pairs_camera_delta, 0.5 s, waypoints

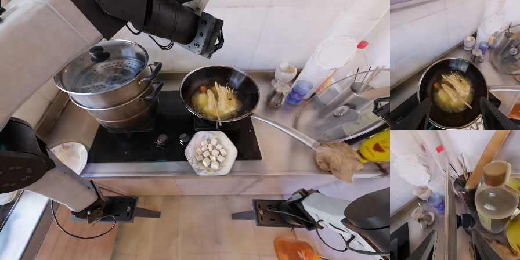R 567 -70 421, 35 -49 80, 80 60 2, 49. L 34 -223 346, 59 -26 77, 74 57 -37, 67. Camera 569, -1 -53 -85

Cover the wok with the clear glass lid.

R: position x=-1 y=-1 z=+1 rotation rx=+0.1 ry=-0.1 rz=+0.0 grip=-49 | L: position x=+1 y=+0 z=-1 rotation rx=-0.2 ry=+0.1 rz=-0.1 grip=+1
